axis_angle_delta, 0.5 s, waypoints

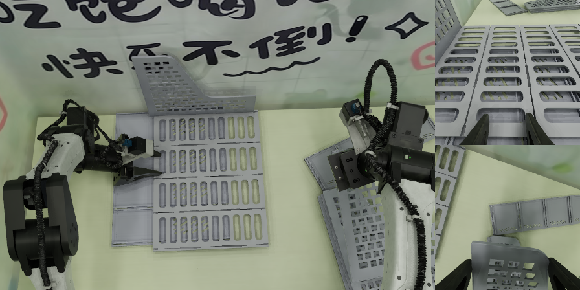R 353 -303 175, 39 5 -92, 28 -96 7, 84. L 418 98 25, 0 -90 -44, -100 0 0, 40. Camera 56 -22 1050, 36 -2 -93, -5 -100 0

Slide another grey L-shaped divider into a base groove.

right position: 4.2 5.4 9.3; rotation: 0.13 -0.98 -0.13 24.0; gripper: 7.0
left position: -0.1 0.6 -1.5; rotation: 0.98 0.22 -0.02 3.8; gripper: 4.0
